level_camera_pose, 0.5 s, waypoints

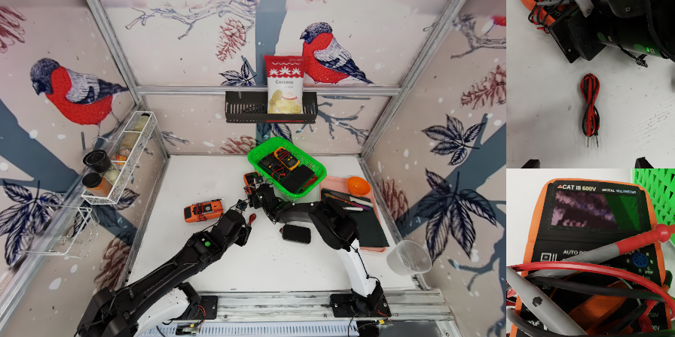R 33 866 565, -30 55 78, 93 -1 37, 78. L -38 740 338, 30 70 65, 91 0 -42, 56. Camera 887, 1 77 64, 100 -1 0
R508717391470555578593499537078 L491685335530570565591500458056

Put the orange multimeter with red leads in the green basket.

R506712385470555578593499536036 L490685334530571564591501458056
